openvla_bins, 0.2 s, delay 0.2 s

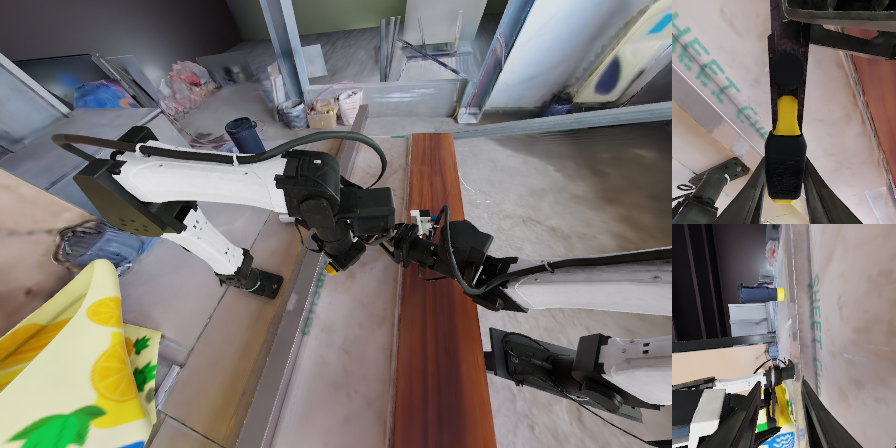R 109 28 482, -73 -30 61, 31 65 70, 39. L 16 81 446, 17 52 83, 66 57 -49, 33. Camera 551, -13 -56 -82

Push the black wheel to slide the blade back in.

122 132 126 128 128 128 65 128 128 128 128 128 128 0
